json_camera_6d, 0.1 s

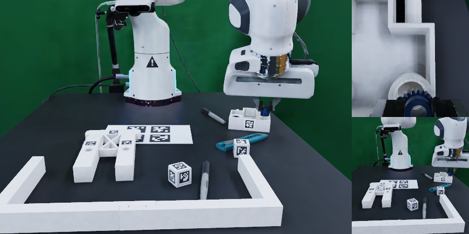R 218 -29 805, 9 78 62, 97 6 -22, 14. Camera 279, 1 -95 -30
{"arm": {"position": [0.218, -0.029, 0.805], "rotation": [0.212, -0.622, 0.754, 0.973, 0.061, -0.223], "gripper": 0.014}}

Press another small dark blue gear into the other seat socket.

{"arm": {"position": [0.219, -0.027, 0.805], "rotation": [0.209, -0.622, 0.755, 0.974, 0.060, -0.220], "gripper": 0.009}}
